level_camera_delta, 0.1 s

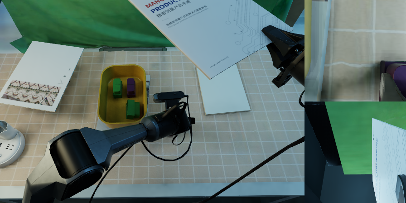R 221 301 330, -52 -2 85, -4 100 -1, 4. L 54 697 339, -2 91 42, 100 0 5, 25. Camera 732, 0 86 52, 100 1 0

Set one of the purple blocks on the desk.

R500500500500500500496 L500500500500500500529
